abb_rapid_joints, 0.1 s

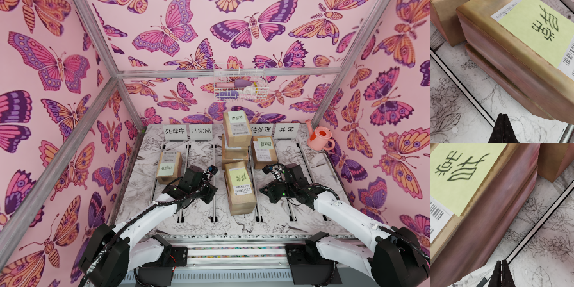R joints 24 65 35 -23 -24 -6, 238 -128 114, 33 59 -73, 66 -70 -27, 0. L joints -34 68 38 -17 17 0, 241 85 126, 36 -62 -70, -69 -68 24, 0. Camera -98 80 887, 62 0 -78, -1 -100 -1
T_ROB_R: MoveAbsJ [23.6,64.7,35.3,-23.5,-23.8,-6.2], vmax, fine, tool0;
T_ROB_R: g_MoveTo 0.0;
T_ROB_L: MoveAbsJ [-33.6,68.4,37.9,-17.0,17.5,-0.4], vmax, fine, tool0;
T_ROB_L: g_MoveTo 0.0;

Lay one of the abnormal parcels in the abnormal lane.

T_ROB_R: MoveAbsJ [30.0,72.4,40.6,-20.9,-12.9,7.8], vmax, fine, tool0;
T_ROB_L: MoveAbsJ [-38.0,69.7,37.6,-13.3,13.8,-4.1], vmax, fine, tool0;
